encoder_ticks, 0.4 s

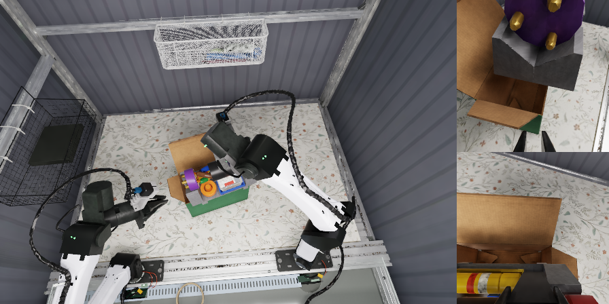R joints 54 98 126 -85 28 28, 280 -57 357, 66 12 -75, 26 -96 8, 34. L joints -9 40 51 -52 45 32, 173 155 256, 41 -78 -47, -89 -46 -1, 12. Camera -87 -37 962, 51 -2 -86, -7 -100 -1
2661,3162,3487,1075,2361,2368,34,1941,2508,2624,1461,2561,2416,12

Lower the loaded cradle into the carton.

2663,3147,3499,1120,2362,2378,0,1941,2508,2624,1461,2561,2416,12
